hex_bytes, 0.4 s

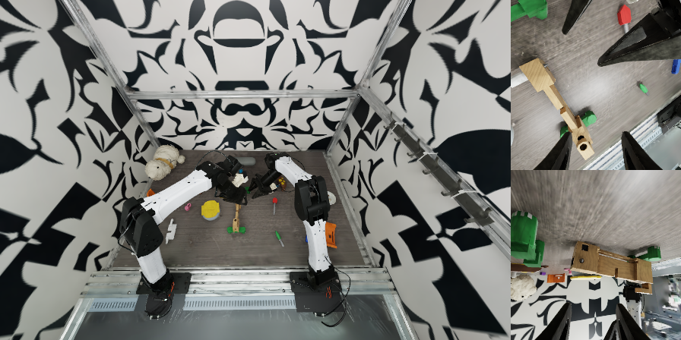R -11 698 412, -67 67 -31, 39 -3 -92, 43. L -61 650 339, 40 91 -4, 84 -39 -39, 46. Camera 801, 0 78 63, 100 -1 0

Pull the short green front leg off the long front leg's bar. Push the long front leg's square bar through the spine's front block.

8CE6427E79C09F998C87194F6A583463D95FA7C7EE
